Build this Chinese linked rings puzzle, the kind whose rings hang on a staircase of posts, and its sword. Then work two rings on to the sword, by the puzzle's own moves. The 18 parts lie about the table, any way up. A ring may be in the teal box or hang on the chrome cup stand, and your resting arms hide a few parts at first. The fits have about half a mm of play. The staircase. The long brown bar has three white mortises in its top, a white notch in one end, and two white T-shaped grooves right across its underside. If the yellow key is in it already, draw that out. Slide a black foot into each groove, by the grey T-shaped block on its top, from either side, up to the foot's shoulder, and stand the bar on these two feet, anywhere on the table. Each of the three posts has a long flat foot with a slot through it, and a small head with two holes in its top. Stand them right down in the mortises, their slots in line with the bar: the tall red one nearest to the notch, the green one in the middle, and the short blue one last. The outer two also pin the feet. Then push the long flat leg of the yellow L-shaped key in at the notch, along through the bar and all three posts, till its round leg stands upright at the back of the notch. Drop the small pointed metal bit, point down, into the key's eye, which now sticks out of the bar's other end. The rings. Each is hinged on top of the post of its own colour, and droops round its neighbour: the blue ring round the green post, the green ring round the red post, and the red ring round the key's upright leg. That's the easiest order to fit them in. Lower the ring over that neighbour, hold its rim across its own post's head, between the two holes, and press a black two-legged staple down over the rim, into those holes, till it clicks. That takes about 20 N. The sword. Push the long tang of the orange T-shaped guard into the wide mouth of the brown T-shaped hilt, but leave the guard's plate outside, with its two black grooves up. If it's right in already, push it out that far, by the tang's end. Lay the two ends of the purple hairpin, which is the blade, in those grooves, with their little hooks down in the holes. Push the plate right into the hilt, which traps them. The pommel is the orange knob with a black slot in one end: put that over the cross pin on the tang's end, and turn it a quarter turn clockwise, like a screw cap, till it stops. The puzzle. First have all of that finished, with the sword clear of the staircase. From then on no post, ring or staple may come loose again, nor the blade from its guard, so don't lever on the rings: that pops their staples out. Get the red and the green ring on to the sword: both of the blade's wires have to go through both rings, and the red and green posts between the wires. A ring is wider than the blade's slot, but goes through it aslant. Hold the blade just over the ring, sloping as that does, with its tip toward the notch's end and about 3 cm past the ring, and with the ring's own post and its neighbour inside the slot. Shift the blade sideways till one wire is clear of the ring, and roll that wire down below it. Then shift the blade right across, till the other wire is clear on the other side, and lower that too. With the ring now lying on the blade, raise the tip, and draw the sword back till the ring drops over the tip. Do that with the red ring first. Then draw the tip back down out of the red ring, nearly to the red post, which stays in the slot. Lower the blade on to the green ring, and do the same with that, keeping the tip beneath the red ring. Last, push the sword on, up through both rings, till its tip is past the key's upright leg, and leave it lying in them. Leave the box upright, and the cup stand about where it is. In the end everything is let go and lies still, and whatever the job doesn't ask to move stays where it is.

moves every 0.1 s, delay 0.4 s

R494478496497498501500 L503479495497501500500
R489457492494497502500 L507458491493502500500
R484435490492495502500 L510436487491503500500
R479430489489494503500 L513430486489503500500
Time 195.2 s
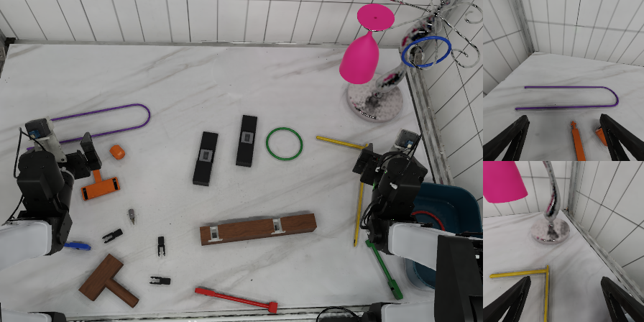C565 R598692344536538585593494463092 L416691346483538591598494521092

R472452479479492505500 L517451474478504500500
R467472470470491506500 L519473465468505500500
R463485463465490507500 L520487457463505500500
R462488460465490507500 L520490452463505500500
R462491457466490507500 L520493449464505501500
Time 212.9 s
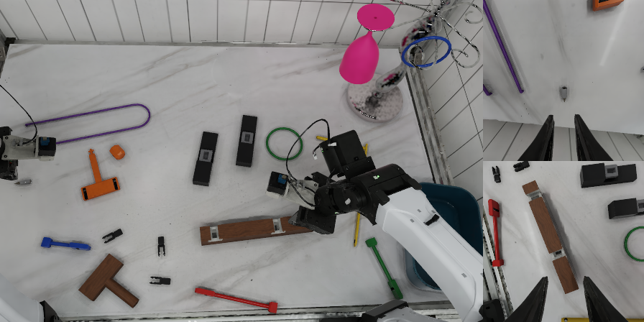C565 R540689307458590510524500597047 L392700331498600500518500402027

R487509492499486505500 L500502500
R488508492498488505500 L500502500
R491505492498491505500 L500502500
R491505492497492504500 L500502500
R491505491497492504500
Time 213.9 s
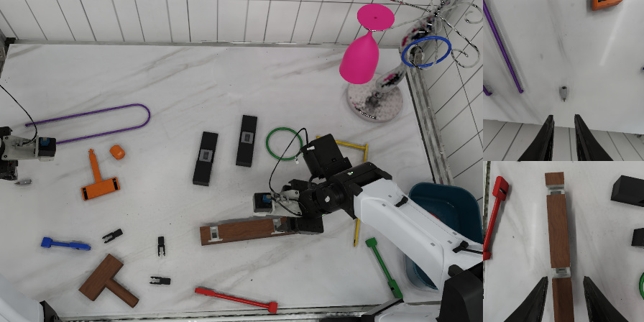C565 R534697306455589500495498600047 L392700331498600500518500402027

R495499493496498504500
R495499493496498504500
R495499493496498504500
R496499493496499503500
R498500495497499502500
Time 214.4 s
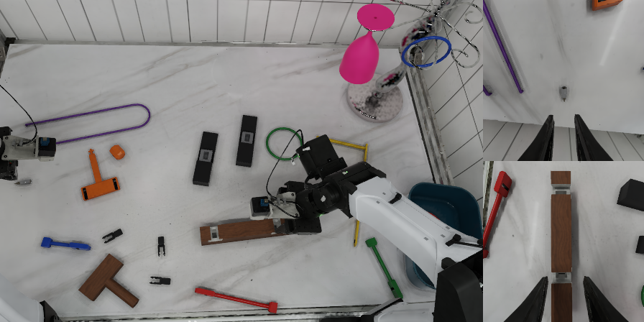C565 R533698306454589498489497599047 L392700331498600500518500402027

R499500497
R500500498
R501500498
hold
hold
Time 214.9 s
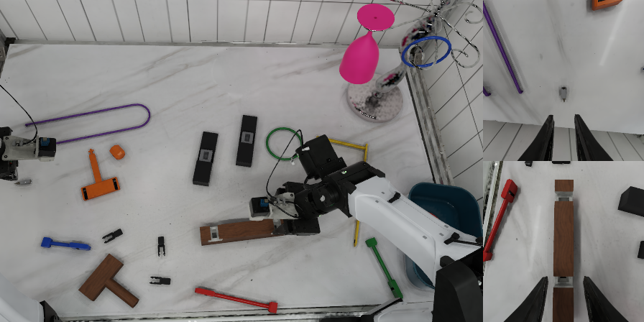C565 R532698305451587495488499599047 L392700331498600499518500402027

hold
hold
hold
R498508502
R496515502
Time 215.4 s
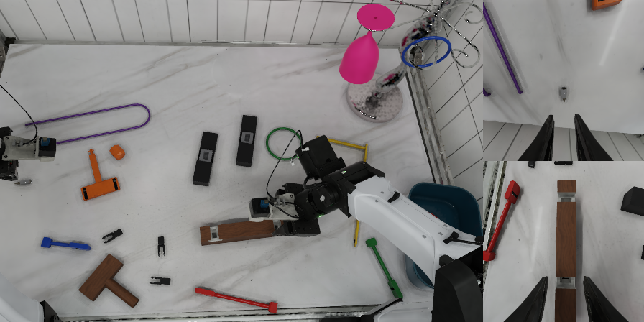C565 R532698304451587494487500599047 L392700331498600499518499402027

R494520501
R494519502
R493514504503501500500
R493511506504502500500
R493510506504502500500
R494510506504502500500
R495511506504502500500
R495511505504502500500
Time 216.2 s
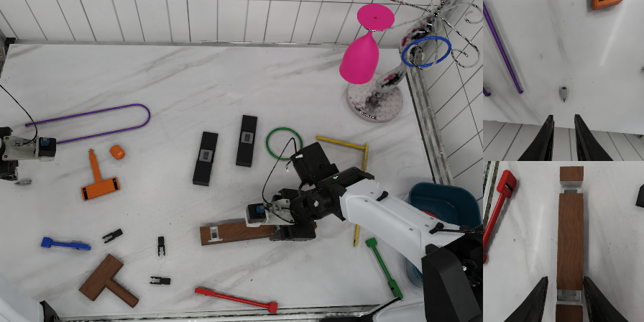C565 R530704303451587492486501599047 L392700331498600499518500402027

R496509505503502499500
R498506506503502499500
R499503506503502499500
R500503505502502499500
R501503504
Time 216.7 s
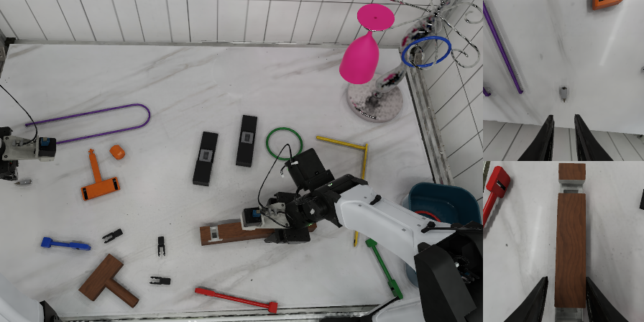C565 R528707303450586494486499599047 L392700331498600499518500402027

R501503504
R501503503
R501503502
hold
hold
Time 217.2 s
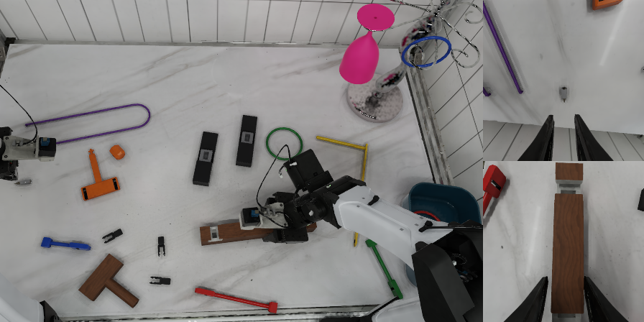C565 R528708304449586496487497599047 L392700331498600499518500402027

hold
hold
R499502499499500499500
R499505499498500499500
R499507499497500499500
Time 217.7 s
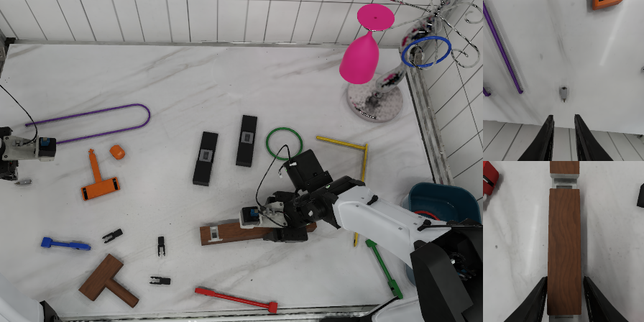C565 R528708304450587497488496599047 L392700331498600499518500402027

R500508501497500499500
R499504502
R499500503
R498497504
R498497504
R498497504
R498497503
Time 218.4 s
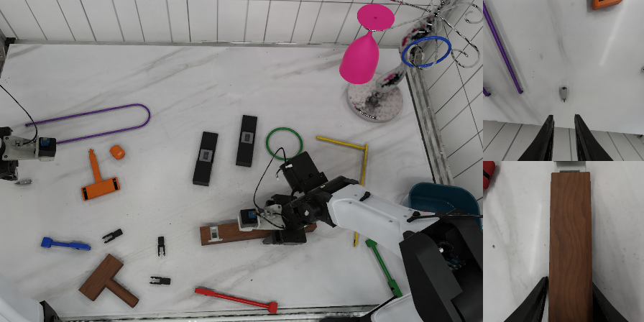C565 R528712303453588493488501599047 L392700331498600499518500402027

R498497504
R498497503
R499497503
R500498501
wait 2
R500499500500499500472
R500499500500499500472
R500499500500499500485
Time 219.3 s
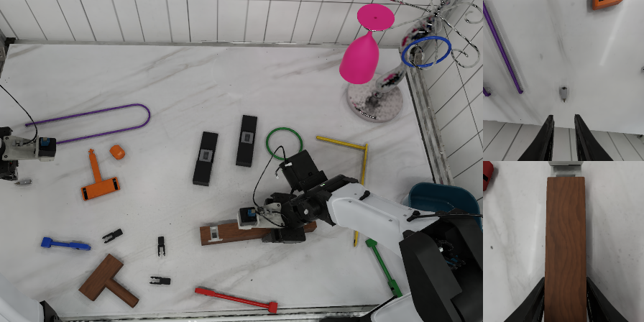C565 R528711304452588494488500599047 L392700331498600499518500402027

R499499500500500500488
R499499500501500500488
R499499500501500500488
hold
hold
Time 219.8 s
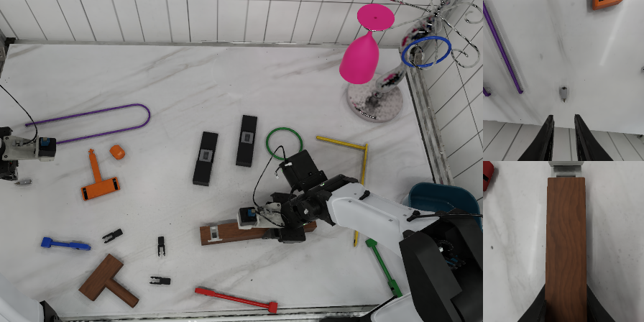C565 R528711304452588494488500599032 L392700331498600499518500402027

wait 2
R500484500 L514493498506503497500
R500469500 L527487497512507494500
R500470501 L525485497512507495500
R494463503498502504490 L531472504519509494500
R490460504494504508490 L535468508523511493500
R490467503494504508490 L529476505518509493500
R486468502490506511490 L532474506519510492500
R484469501485509514490 L535474507521511491500
R485472501486508514490 L530479504517509493500
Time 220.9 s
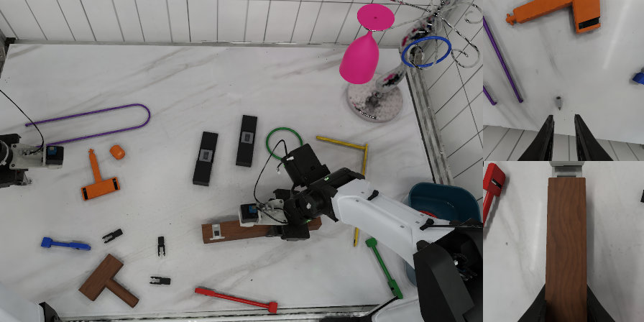C565 R529705304456589493489502599032 L399698328503600507512507401027

R481472503484509515490 L534473504519510492508
R480472501481510516490 L537471506521511491508
R482476500484508515490 L531477504517509492500
R481472501483510516490 L534473504519510492500
R480469501481511517490 L537471505521511491500
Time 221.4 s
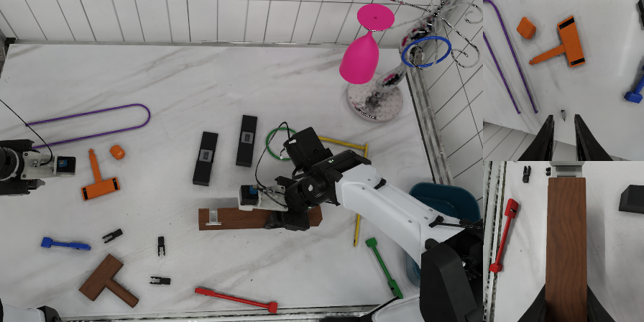C565 R527697306451586488497512599032 L411692327513596524502524403029

R481472501484509516490 L531477503518510492500
R480470503483509517490 L534472504520511491508
R479467503481511518490 L537470505522511490508
R481471502484508517490 L531475503518509492505
R481468503483510518490 L534471503520510491505
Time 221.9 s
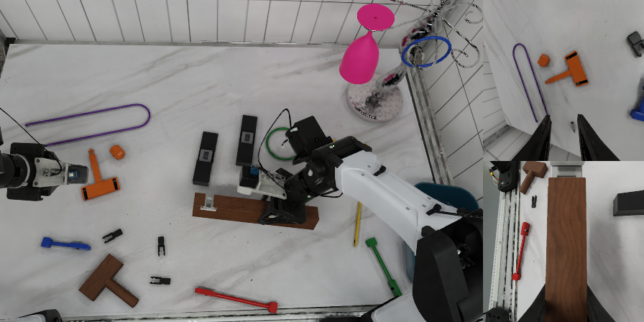C565 R524692307443580480508529595032 L423686326523589538494540409034

R480465503481511519490 L536468504522510490500
R482468503484508517490 L531474503517509491500
R481465505483509518490 L534470503519509490500
R480463505481510519490 L537467504521510489500
R483467504485509518490 L531473502518508490500
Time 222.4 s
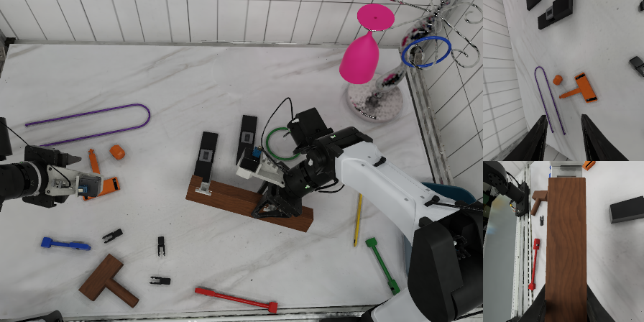C565 R520687308434571475516546587032 L434680326534579550488557419045

R482464505484510519490 L533468501520509489508
R481461507482511520490 L536465502522510489508
R483464506486508519490 L531470501518508491500
R483461507486509520490 L533465501520509489500
R483458507484510521490 L535462502522509488500
